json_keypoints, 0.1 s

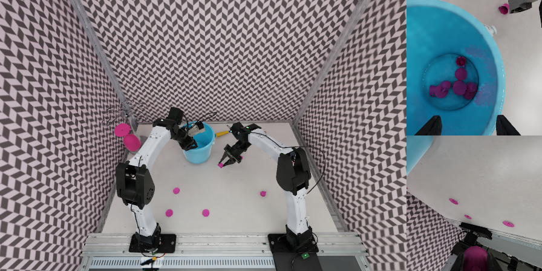R 334 -16 134, -28 64 -71, -56 -71 -42, 23. L 413 131 210, 27 -48 -83, -89 -45 -3, 52. Camera -102 65 887, 64 2 -77, 0 -100 -2
{"right": {"points": [367.9, -93.2, 219.3, 345.7, -0.9, 142.8, 321.8, -31.3, 125.0]}, "left": {"points": [380.5, 188.9, 309.5, 381.3, 114.8, 208.6, 445.2, 146.8, 211.0]}}

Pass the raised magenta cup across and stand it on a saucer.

{"right": {"points": [353.4, -75.0, 193.7, 311.6, 23.5, 136.3, 288.1, -0.8, 123.3]}, "left": {"points": [333.9, 197.5, 312.9, 350.9, 116.9, 218.5, 416.2, 141.1, 237.2]}}
